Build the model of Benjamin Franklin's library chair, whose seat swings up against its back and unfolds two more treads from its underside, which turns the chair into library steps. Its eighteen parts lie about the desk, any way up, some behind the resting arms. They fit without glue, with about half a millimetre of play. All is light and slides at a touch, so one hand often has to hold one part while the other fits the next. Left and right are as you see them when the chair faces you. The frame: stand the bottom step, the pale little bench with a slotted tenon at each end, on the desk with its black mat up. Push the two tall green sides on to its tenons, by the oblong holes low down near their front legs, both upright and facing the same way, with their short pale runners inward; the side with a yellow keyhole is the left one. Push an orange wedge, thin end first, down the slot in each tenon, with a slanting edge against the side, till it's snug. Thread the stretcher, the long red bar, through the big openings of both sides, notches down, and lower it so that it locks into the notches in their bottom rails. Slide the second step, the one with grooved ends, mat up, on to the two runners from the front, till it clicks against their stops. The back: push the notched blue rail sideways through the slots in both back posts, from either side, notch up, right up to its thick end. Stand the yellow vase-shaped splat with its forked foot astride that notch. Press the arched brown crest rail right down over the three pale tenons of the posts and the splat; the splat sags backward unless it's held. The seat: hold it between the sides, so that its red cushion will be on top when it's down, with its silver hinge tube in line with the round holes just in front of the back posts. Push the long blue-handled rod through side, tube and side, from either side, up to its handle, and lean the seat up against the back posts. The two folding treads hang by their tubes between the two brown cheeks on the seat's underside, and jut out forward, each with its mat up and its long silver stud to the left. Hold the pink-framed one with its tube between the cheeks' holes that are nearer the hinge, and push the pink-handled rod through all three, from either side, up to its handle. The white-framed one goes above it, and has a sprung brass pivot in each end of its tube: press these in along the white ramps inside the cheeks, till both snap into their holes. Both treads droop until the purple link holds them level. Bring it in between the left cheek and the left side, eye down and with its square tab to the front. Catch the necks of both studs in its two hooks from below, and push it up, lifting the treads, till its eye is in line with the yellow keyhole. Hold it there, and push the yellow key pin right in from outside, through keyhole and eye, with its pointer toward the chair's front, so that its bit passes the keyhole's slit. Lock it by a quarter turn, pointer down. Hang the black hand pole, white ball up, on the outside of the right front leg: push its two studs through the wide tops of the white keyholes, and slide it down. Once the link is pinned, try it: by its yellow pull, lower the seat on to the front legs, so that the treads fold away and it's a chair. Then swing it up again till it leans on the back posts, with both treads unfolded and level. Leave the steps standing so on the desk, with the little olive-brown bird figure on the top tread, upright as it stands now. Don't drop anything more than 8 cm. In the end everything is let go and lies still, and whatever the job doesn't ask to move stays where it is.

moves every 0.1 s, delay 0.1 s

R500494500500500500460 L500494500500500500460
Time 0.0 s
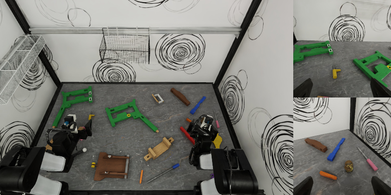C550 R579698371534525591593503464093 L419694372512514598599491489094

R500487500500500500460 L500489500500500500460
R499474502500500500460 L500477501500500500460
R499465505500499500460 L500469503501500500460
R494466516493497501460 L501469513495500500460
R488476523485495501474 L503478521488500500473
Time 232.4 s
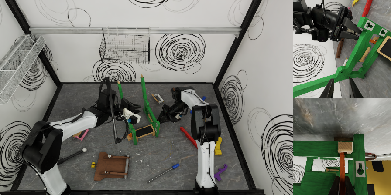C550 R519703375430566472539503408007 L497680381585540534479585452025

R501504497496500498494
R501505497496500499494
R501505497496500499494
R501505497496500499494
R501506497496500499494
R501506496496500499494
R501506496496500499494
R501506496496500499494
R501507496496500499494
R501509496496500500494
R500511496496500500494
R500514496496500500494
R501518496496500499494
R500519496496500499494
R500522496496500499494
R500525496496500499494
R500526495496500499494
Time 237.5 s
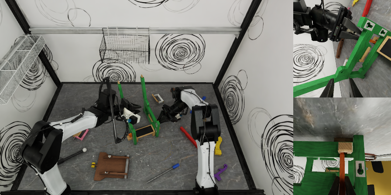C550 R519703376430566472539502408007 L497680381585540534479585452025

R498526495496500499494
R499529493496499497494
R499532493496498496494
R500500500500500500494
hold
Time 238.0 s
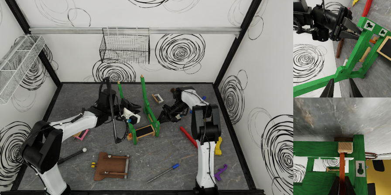C550 R520703376429565473538502407007 L497680381585540534479585452025

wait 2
R500502499
R500502498500499498494
R500502496
R500502495499499497494
R500502494498498497494
R500503492498498496494
R499503494498498496494
R499503495497499497494
R499504495498498497494
R499504495497499497494
R499504496497499498494
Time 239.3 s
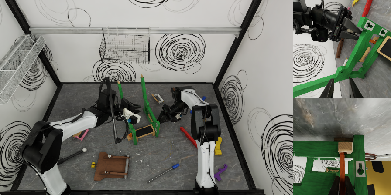C550 R519703376430566472539502408007 L497680381585540534479585452025

R499505497497500498494
R499505497497500498494
R499505497497500499494
R499506496497500499494
R500506495497500499494
R500507495497500499494
R500507495497500499494
R500509495497500499494
R499512495497500499494
R499515495497500499494
R499518495497500499494
R499519495497500499494
R499522494496500499494
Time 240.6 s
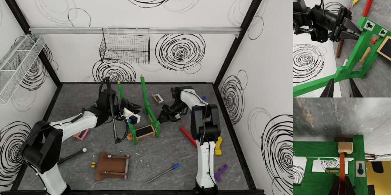C550 R519703376431566472539502408007 L497680381585540534479585452025

R498525493496500498494
R498526493496499498494
R499529493497499497494
R499532493496498496494
R500500500500500500494
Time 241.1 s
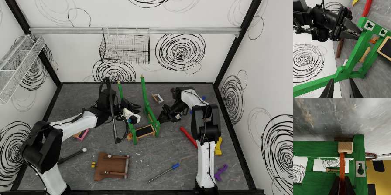C550 R519703376429565473538502407007 L497680381585540534479585452025

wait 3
R500502499
R500502498499500499494
R500502496498499499494
R500502495498499498494
R501502493497499498494
R501503492497499497494
R500503494497499497494
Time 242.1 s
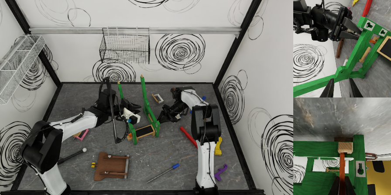C550 R519703376430566473538503408007 L497680381585540534479585452025

R499503495497499497494
R499504495497499498494
R500504495496499498494
R500504496496500499494
R499505497496500499494
R499505497496500499494
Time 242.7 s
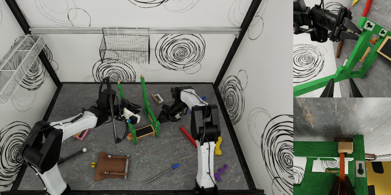C550 R519703376431567472539502408007 L497680381585540534479585452025

R500505497497500500494
R500506496497500500494
R500506495
R500506495497500500494
R500507495497500500494
R500509495497500500494
R500512495497500500494
R499515495497500500494
R499518495497500500494
R499519495497500500494
R499522494496500499494
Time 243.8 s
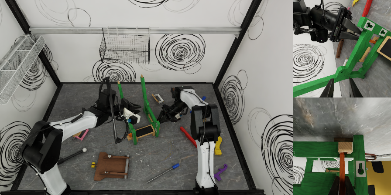C550 R519703376431567472539502408007 L497680381585540534479585452025

R499524493497500499494
R499526493497499499494
R500500500500500500494
hold
hold
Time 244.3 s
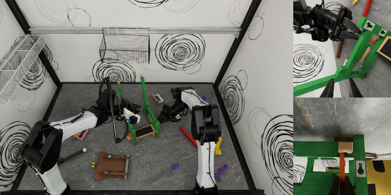C550 R519703376430566473538502408007 L497680381585540534479585452025

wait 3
R501502499
R501502497499500500494
R501502495498500500494
R502502494
R502503492496500499494
R502503490496500499494
R502503491496500499494
R501503492496500499494
R501503493496500499494
R500503494496500499494
R500504494496500499494
R500504494496500499494
R500504495496500499494
R500505496496500499494
R500505496496500499494
R500505496496500499494
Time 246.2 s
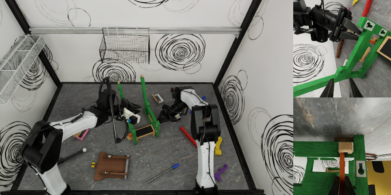C550 R519703376430566472539502408007 L497680381585540534479585452025

R500506495497500499494
R500506494497500500494
R500506494497500500494
R500507494497500500494
R500509494497500499494
R500512494497500499494
R500515493497500499494
R499518493497500500494
R499519493497500499494
R499522492497499498494
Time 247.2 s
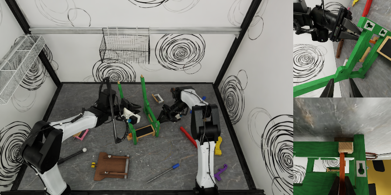C550 R519703376429565472538501407007 L497680381585540534479585452026

R500500500500500500494
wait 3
R500501499
R500501498
R500502496500499499494
R500502495499499498494
R500502493
R500502492499498498494
R500502490499497497494
R500502489498497497494
R500502490498497497494
R500502491498497497494
R499503492498497497494
R499503493498498497494
R499503493498498498494
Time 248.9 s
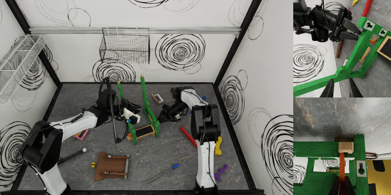C550 R519703376430565472538501407007 L497680381585540534479585452026

R499504493498498498494
R499504494498498498494
R498504495498498498494
R498505495498498498494
R499505495
R499505494
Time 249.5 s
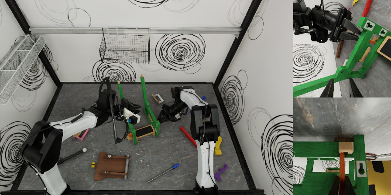C550 R519703376431566472539501408007 L497680381585540534479585452026

R500506493
R500506493
R500506493
R499509493
R499511493
R499514493
R499517493
R499519493
R498521492497499499494
R500500500500500500494
hold
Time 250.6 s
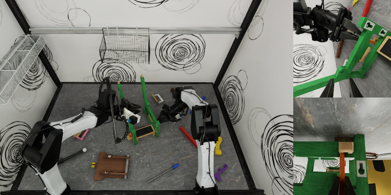C550 R519703376429565473538502407007 L497680381585540534479585452026

hold
hold
R500500501
R500499501
R500497501
R500496501
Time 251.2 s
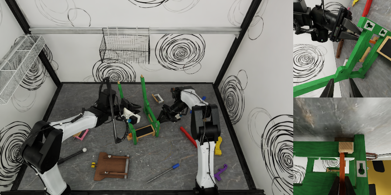C550 R519703376430566472538502408007 L497680381585540534479585452026

R500495500
R501494498499500500494
R501493497498499500494
R501492496
R501492496498499499494
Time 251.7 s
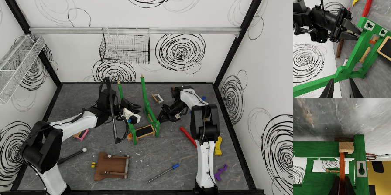C550 R519703376431567472539501408007 L497680381585540534479585452026

R502492495
R501492495
R501493494497500501494
R501492495497500501494
R501492495497500501494
R501492494497500501494
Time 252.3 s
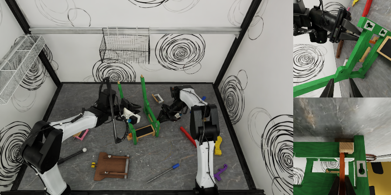C550 R519703376433568471540501408007 L497680381585540534479585452026

R501492494
R501492494
R501493494
R501493494
R501492494
R501492494
R501492494
R501493494
R501492494
R501493495
R501493495
R501493495
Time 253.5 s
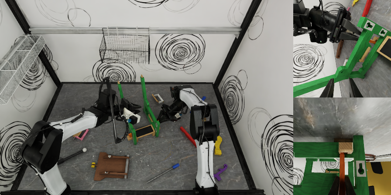C550 R519703376433568471540500408007 L497680381585540534479585452026

R501493495
R501492495
R501492496
R501492496
R501493496
R500493496
R500493496
R500493496
R500493496
R500493496
R500493497
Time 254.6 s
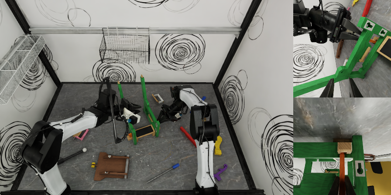C550 R519703375433568470541499409007 L497680381585540534479585452026

R500493498
R499494499
R499494500
R498494500
R498494500
R498494500
R499494501
R499494501
R498494501
R498494501
R498494501
R498494501
R498494501
R498494501
R498494501
R498495501
R498495501
R498495501
R498495501
R499495501
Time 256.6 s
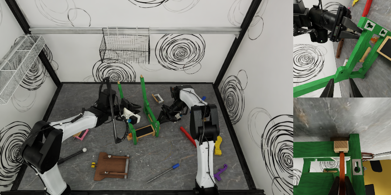C550 R519703374433567468541497409007 L497680381585540534479585452026

R499495501
R499496501
R499498501
R499501501
R499503501500500500494
R498505501499500500494
R499505501
R499505501
R500505501
R500505501
R500505501
R500505501
R499505501
R500505501
R500505501
R500505501
R499505501
R499505501
R500505501
R500505501
R500505501
R500505501
R500505501
R500505501
R499505501
R499505501
R499505501
R500505501
R500505501
R500504501
R500503501
R500503501
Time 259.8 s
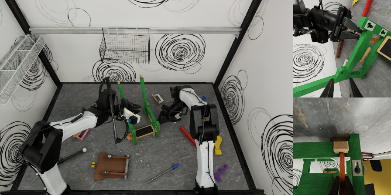C550 R519703374433567468541497409007 L497680381585540534479585452026

R499505501
R499506501
R500506501
R500505501
R500504500
R500504500
R500504500
R500504500
R500504500
R500504500
R499503500
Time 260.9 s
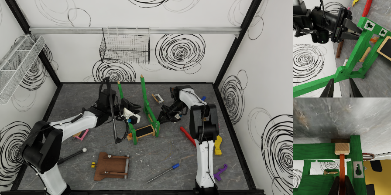C550 R519704375433567468541497409007 L497680381585540534479585452026

R499502499
hold
hold
hold
hold
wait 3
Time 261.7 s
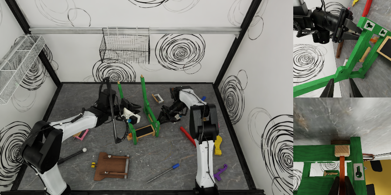C550 R519705375433567468541497409007 L497680381585540534479585452026

hold
R500502500500500501494
R500504500501501502494
R499506500
R498507500
R499504501
R499504501
R499506501
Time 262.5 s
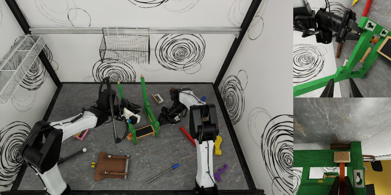C550 R519708374432566469540498408007 L497680381585540534479585452026

R499505501
R500507501
R500508501
R500508501
R500509500
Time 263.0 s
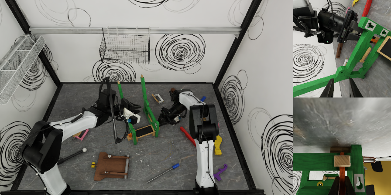C550 R519709374432566469540499408007 L497680381585540534479585452026

R501509500500499498494
R501509500
R503511500
R504513500500499497494
R504514500500499496494
R505515500500499496494
R505515500500499496494
R505515500500499496494
R505515500500499496494
R505515500500499496494
